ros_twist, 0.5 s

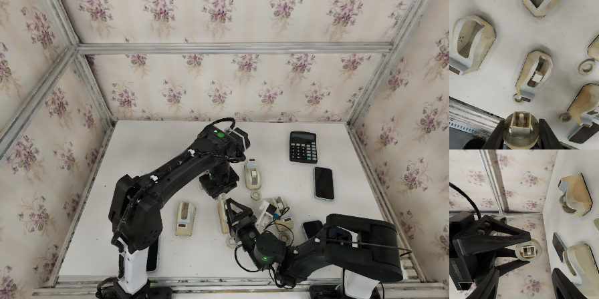R 223 31 163, 87 50 -1, -1 0 -100, 57. L 268 63 166, 0 0 -100, 51 -86 0, 36. Camera -135 59 870, 64 -2 -77, -1 -100 1

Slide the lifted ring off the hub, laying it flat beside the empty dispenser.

right_twist: {linear: {x: 0.002, y: -0.001, z: -0.001}, angular: {x: 0.00, y: 0.00, z: 0.00}}
right_gripper: {position: 0.058}
left_twist: {linear: {x: -0.001, y: 0.000, z: 0.000}, angular: {x: 0.00, y: 0.00, z: 0.00}}
left_gripper: {position: 0.030}
